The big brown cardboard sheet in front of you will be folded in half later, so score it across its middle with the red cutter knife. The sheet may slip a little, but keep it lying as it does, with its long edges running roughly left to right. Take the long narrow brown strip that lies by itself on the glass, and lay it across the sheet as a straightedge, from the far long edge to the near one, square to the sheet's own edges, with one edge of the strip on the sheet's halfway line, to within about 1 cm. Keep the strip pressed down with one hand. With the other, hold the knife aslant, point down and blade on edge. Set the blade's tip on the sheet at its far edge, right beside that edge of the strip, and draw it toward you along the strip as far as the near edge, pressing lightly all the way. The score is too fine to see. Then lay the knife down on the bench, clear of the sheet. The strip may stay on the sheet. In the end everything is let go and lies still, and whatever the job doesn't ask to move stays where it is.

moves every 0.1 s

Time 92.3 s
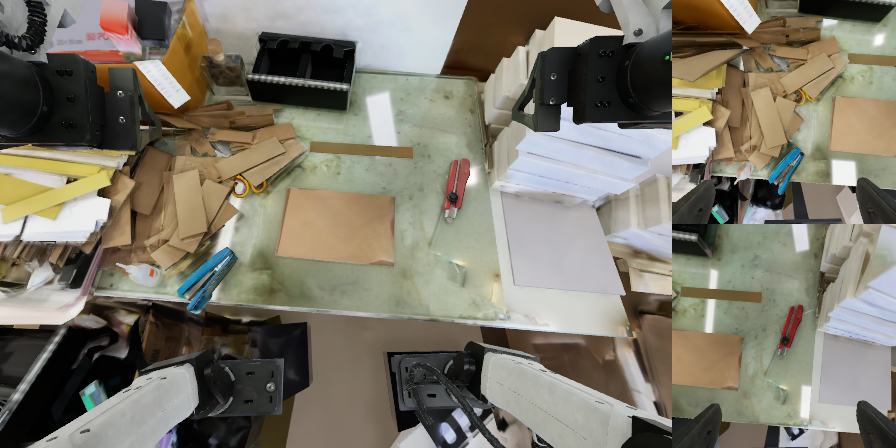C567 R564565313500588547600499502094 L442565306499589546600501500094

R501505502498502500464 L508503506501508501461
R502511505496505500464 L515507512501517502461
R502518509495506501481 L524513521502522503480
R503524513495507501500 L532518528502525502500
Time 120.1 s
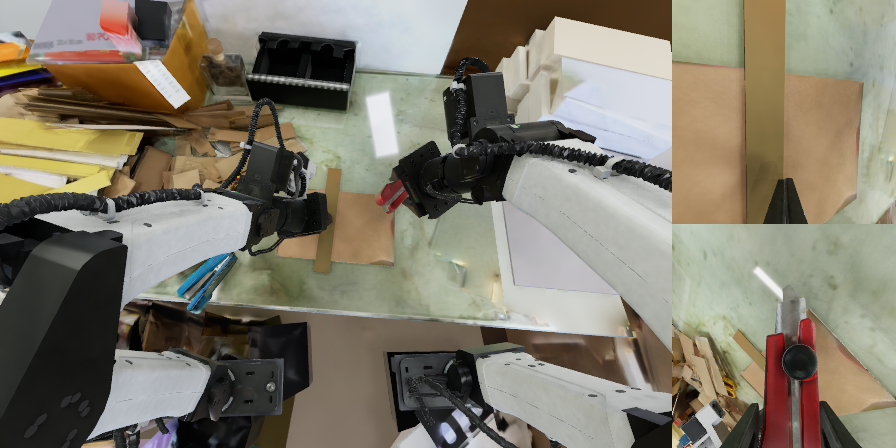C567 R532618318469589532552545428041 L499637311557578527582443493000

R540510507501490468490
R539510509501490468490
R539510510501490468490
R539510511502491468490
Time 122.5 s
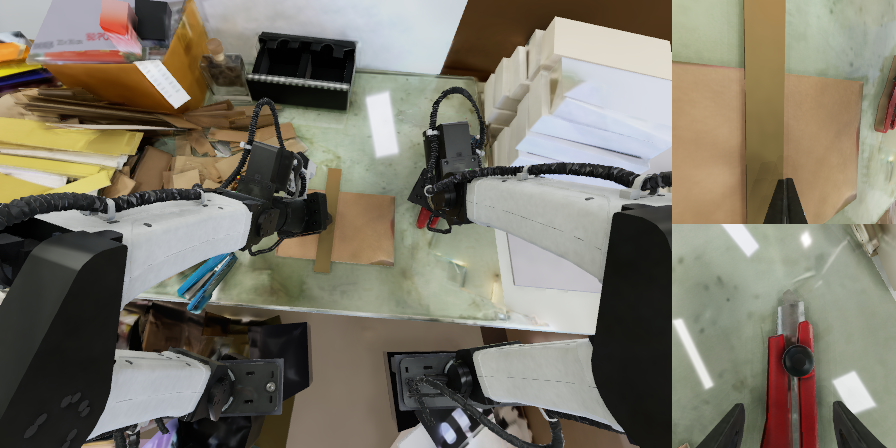C567 R556638324525587543586500450062 L499637311557578527582443493000

R504508496496500495500
R504507496497500495500
R503503497498500495500
R502498502504501496500
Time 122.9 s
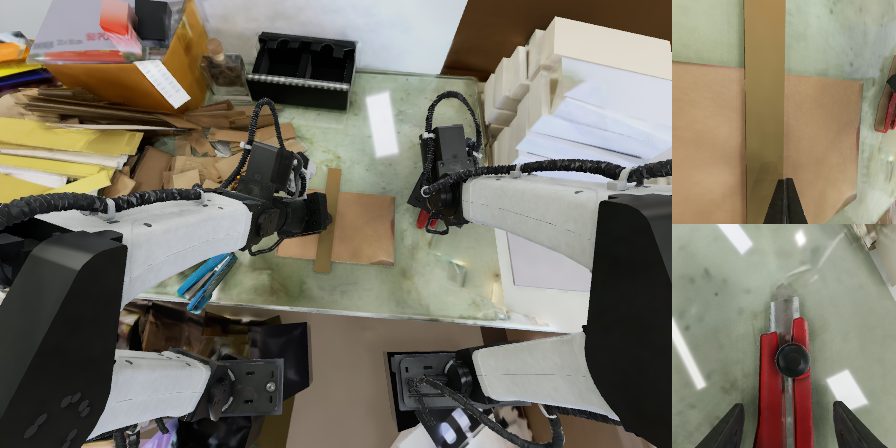C567 R557639324528587541586496450062 L499637311557578527582443493000

R501494507510502496500
R501493509515503496500
R501489511519503495500
R500490509516503497500
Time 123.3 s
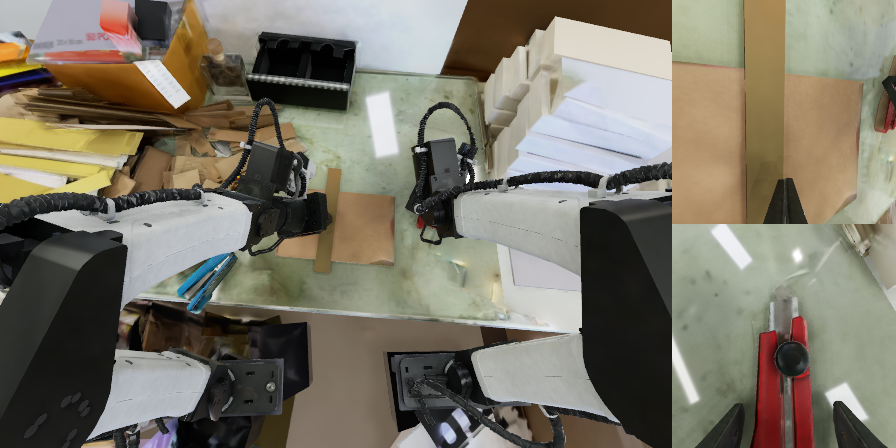C567 R557641324533581548586494450062 L499637311557578527582443493000

R500490508513503499500
R500492504509502500500
R499494501507502500500
R498496499506501501500
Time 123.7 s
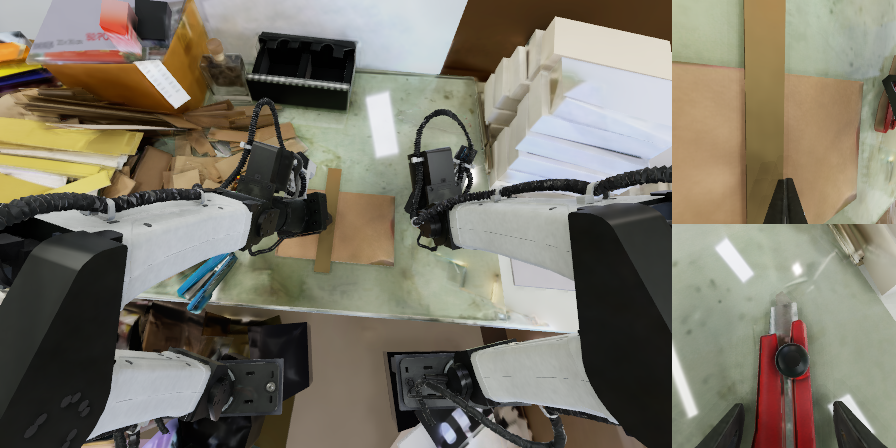C567 R557641324536577552586495449062 L499637311557578527582443493000

R498497498505501501500
R498498498506501500500
R498498498508501499500
R498498498506501499500
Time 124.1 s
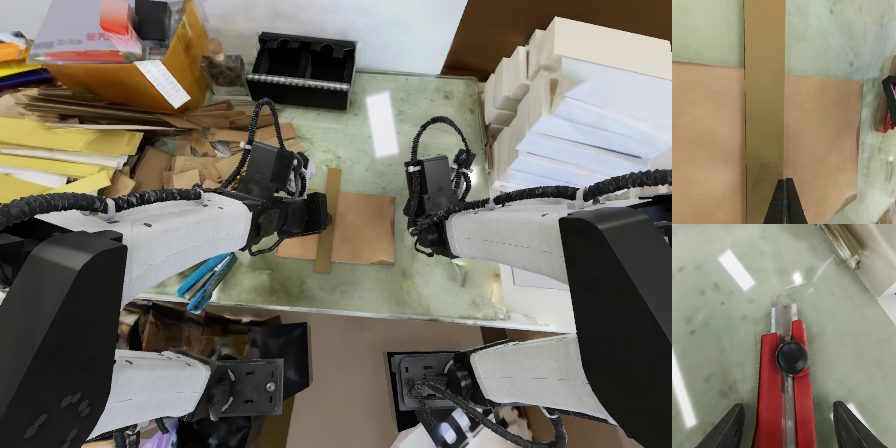C567 R557641324538573557586495449062 L499637311557578527582443493000

R499498499504501501500
hold
hold
hold
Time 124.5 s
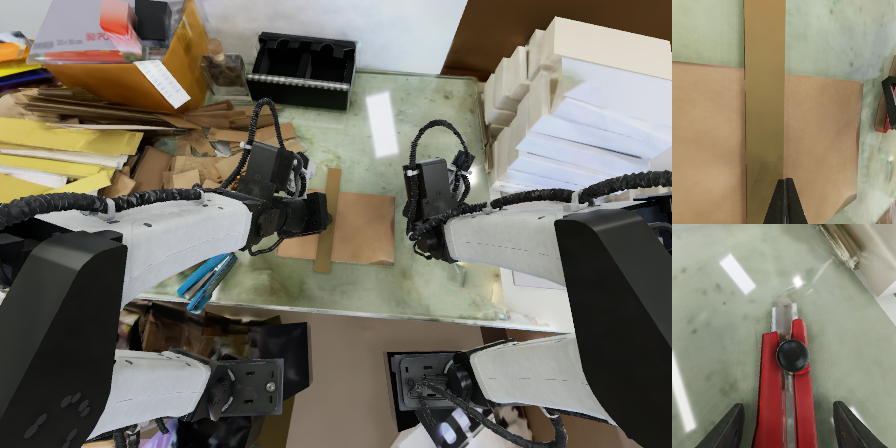C567 R557641323538572558586496449062 L499637311557578527582443493000

hold
hold
hold
hold
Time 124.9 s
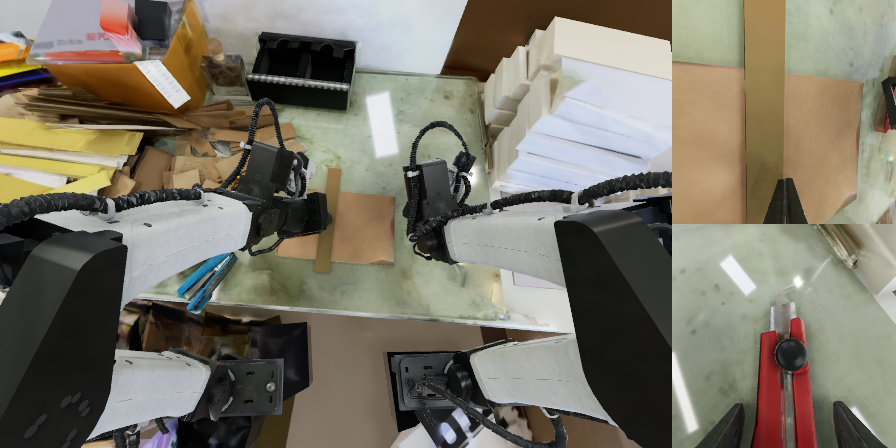C567 R557641323538572558585497448062 L499637311557578527582443493000

hold
hold
hold
hold
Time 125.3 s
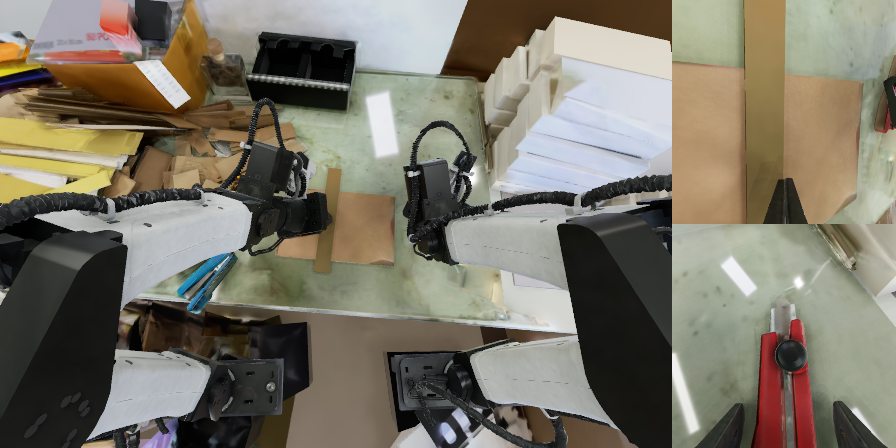C567 R557640323538572558585497448062 L499637311557578527582443493000

hold
hold
R497502506500496501500
R495503512500494502500
R495503513500494502500
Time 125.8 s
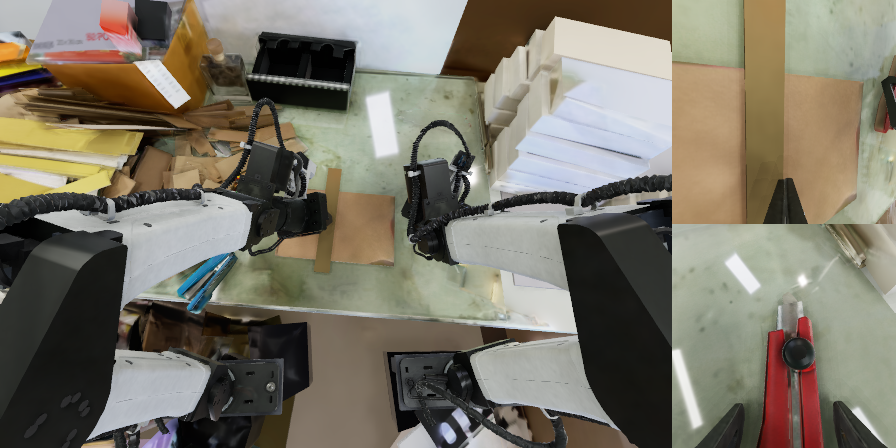C567 R556641324535573559587499450062 L499637311557578527582443493000

R498504513500495501500
R501504510
R502503509500499499500
R502502508500500499492
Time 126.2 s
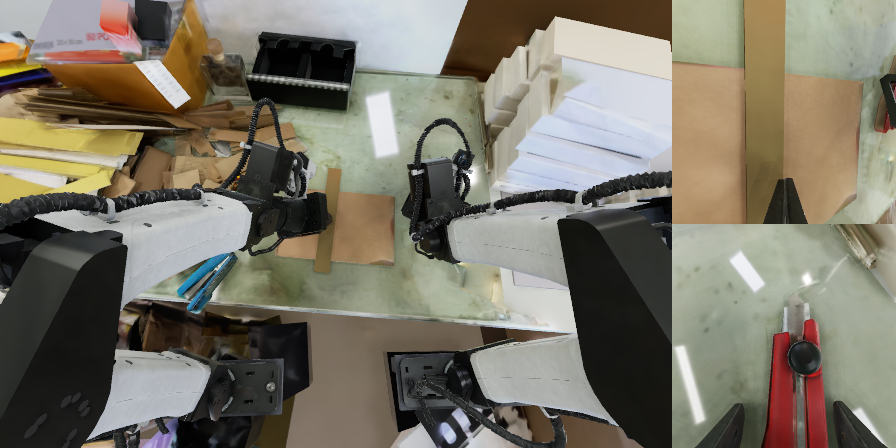C567 R555641325532574559588500452062 L499637311557578527582443493000

R502502507500500499492
R502502507500500499495
R501502507
R502502507
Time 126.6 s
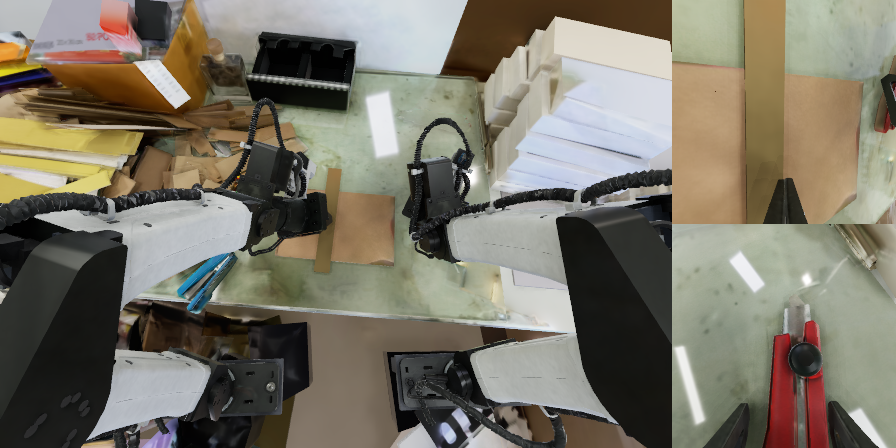C567 R556641325533573560588500452055 L499637311557578527582443493000

R502502506
R501502503499500499460
R500502501499499499460
R500503499498499499461
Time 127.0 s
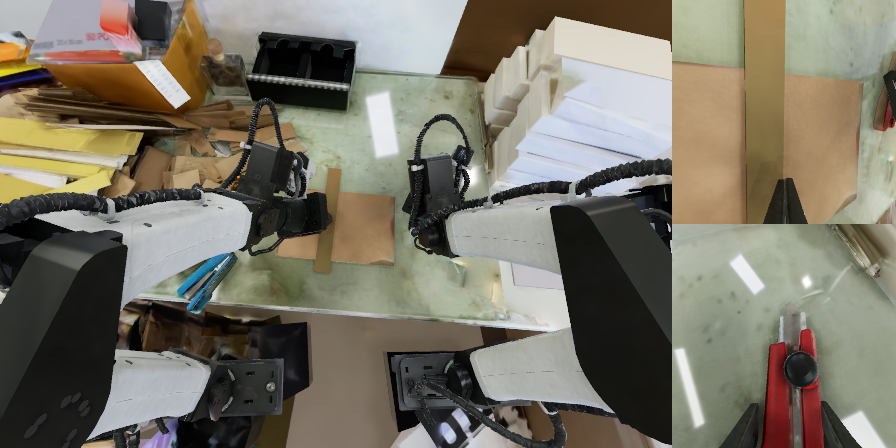C567 R556641327533573560588500452041 L499637311557578527582443493000

R500503498499500499460
R500502498499500500460
R501498493496500499490
R502494488494500499490
R503485486492500498490
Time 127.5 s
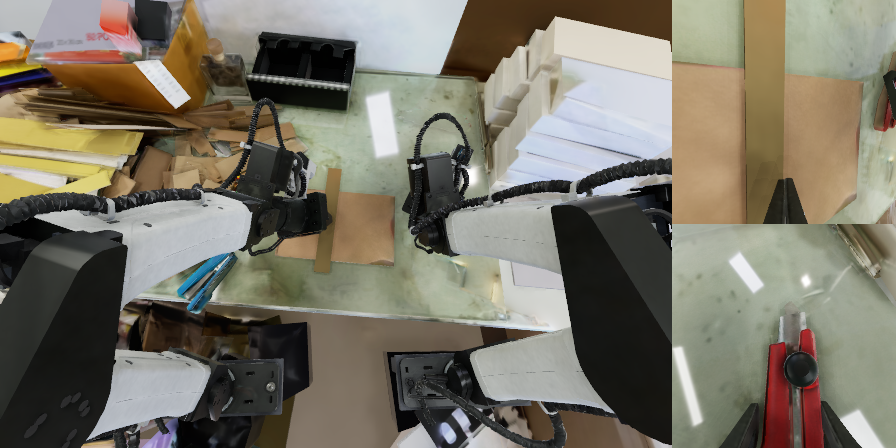C567 R556641326533574559588498452041 L499637311557578527582443493000

R503476484492500498490
R498473486493502507490
R492473490495504515490
R488474488494508522490
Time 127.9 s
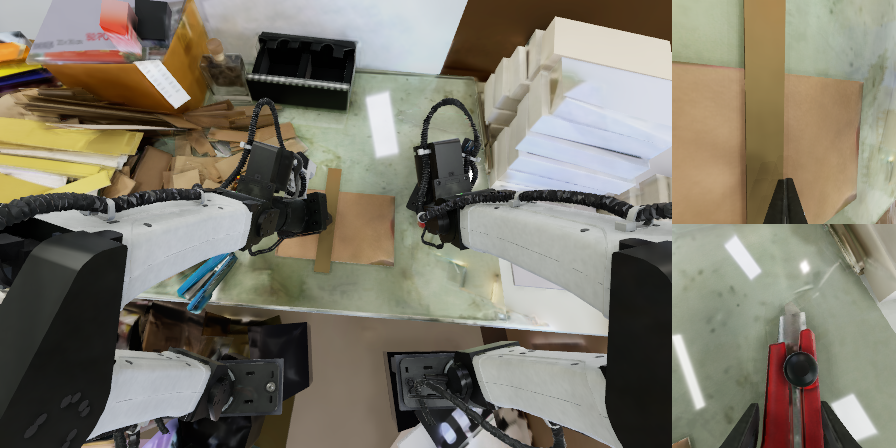C567 R555635324529580552587500451041 L499637311557578527582443493000

R486476483492510525490
R482474482492511526490
R479472482493512527490
R475471484494512527490
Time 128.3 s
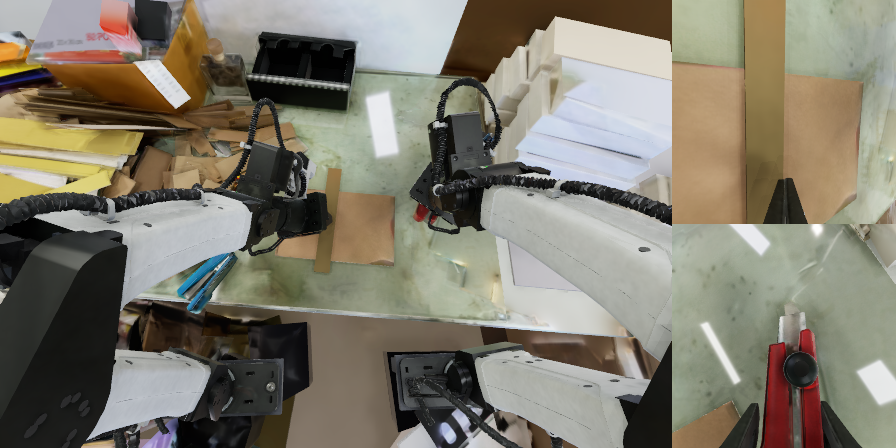C567 R551629321514589544580516442041 L499637311557578527582443493000

R473472485495513527490
R471473487495512528490
R469474488496511528490
R467474489496511528490
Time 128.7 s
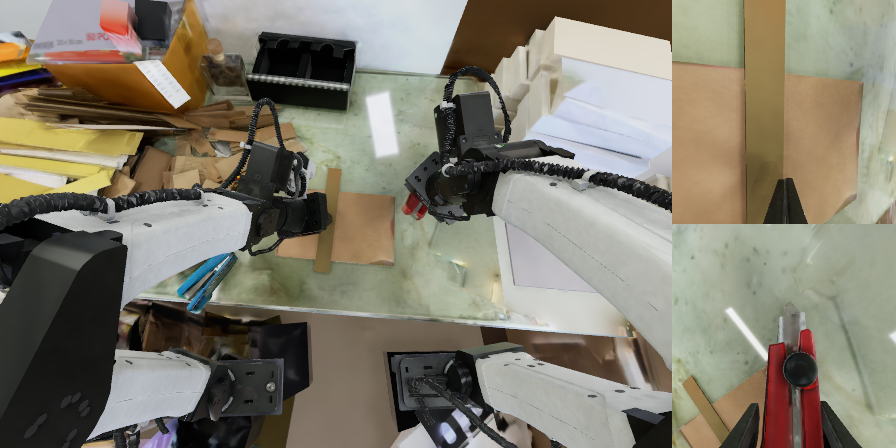C567 R543624319496592538568531433041 L499637311557578527582443493000

R466473491497510529490
R464474492497510529490
R463474493497509529490
R462475494497509529490
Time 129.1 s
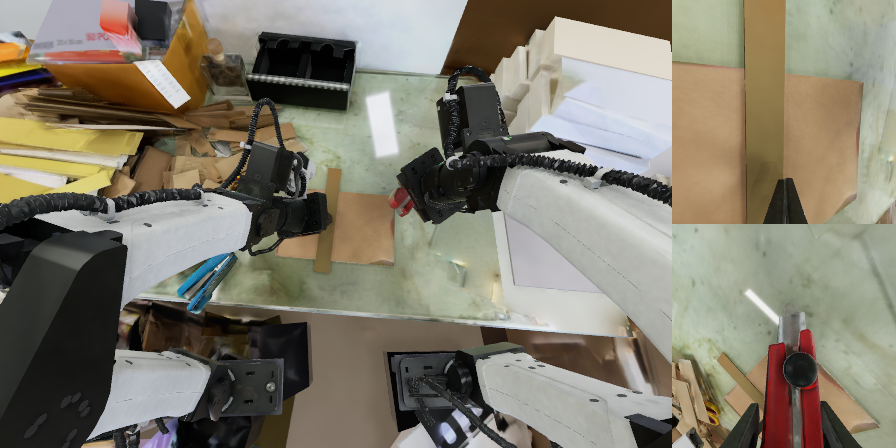C567 R536621318480591535554540426041 L499637311557578527582443493000

R461474496498508530490
R460475498499508530490
R459475500500507531490
R457476502501507531490
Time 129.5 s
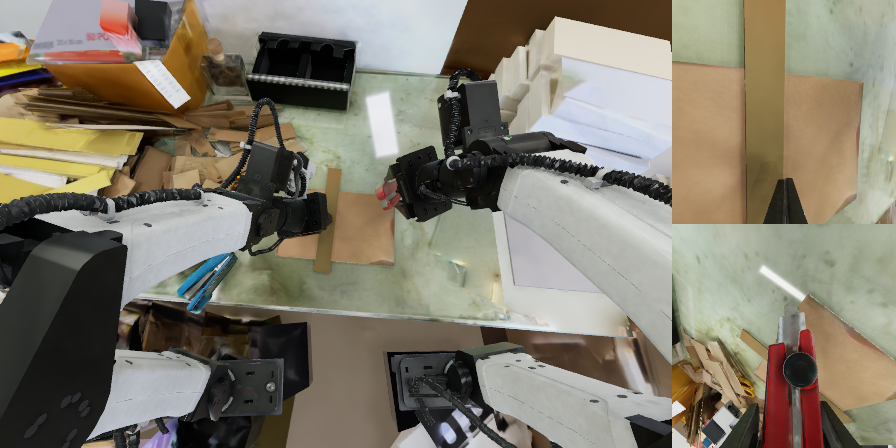C567 R526618317460585534532548418041 L499637311557578527582443493000

R456480500500506531490
R460486497500504528490
R466489497500503524490
R471492496500502520490
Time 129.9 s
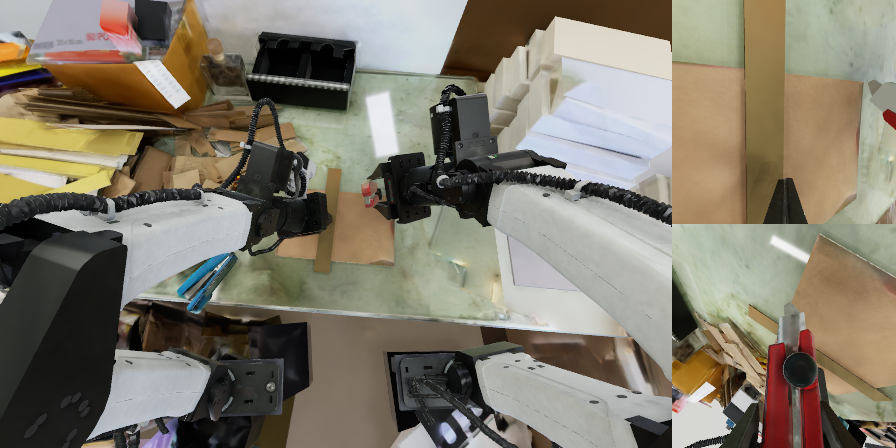C567 R518618317445576535515550415041 L499637311557578527582443493000

R475493496500501517490
R478495495500500515490
R482495495500500512490
R482495496500500512490
